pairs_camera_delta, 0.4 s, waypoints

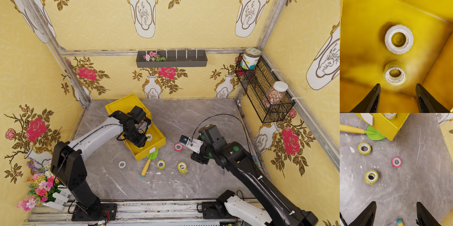R 117 163 730, -32 14 94, 40 -87 27, 59. L -165 157 854, 12 54 83, 81 44 -40, 55. Camera 885, -2 -65 -76

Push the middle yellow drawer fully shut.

R: grip=-1 | L: position x=-5 y=-17 z=-29 rotation rx=+0.7 ry=+0.0 rz=-0.4 grip=-1
